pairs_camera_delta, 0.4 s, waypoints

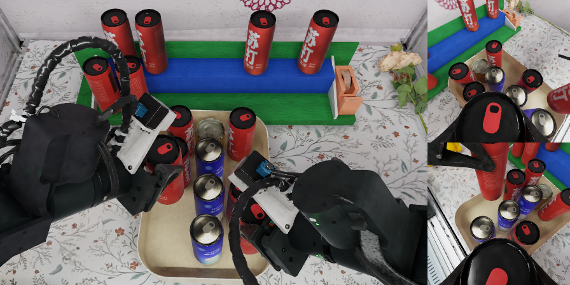R 57 101 472, -57 0 82, 60 -69 41, 55. L -77 25 507, 55 -18 82, 72 60 -35, 55. Camera 700, 1 -52 -86

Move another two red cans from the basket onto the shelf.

R: position x=-12 y=-79 z=-52 rotation rx=+2.6 ry=-1.6 rz=+3.9 grip=-41 | L: position x=-12 y=-118 z=-51 rotation rx=+3.6 ry=-6.0 rz=-16.8 grip=-42
